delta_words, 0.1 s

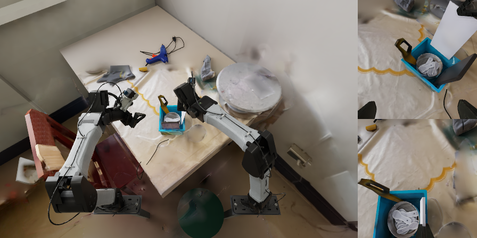R 18 740 530, -12 71 70, 99 16 0, 2. L -206 712 466, 59 59 55, 69 -2 -73, 91. Camera 960, -2 86 50, 100 3 0

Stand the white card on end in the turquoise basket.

R left 6 down 49 away 7 tipnear 4 ccw 1 tipright 4 close 2 L right 0 tipaway 0 open 1
